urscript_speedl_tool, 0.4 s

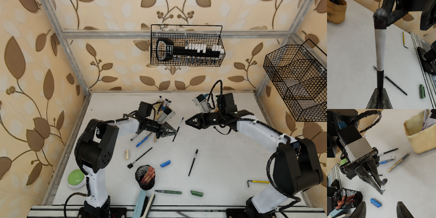R 114 658 494, -84 48 24, 51 57 64, 39. L 48 727 480, 93 34 -9, 9 -47 -88, 6. Camera 857, -1 75 66, 100 1 0

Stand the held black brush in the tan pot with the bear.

speedl(in_tool([0.026, 0.007, 0.057, -0.06, 0.10, -0.03]), a=5) # right
rq_move(146) # right
speedl(in_tool([0.000, 0.000, 0.000, 0.00, 0.00, 0.00]), a=5) # left
rq_move(255) # left
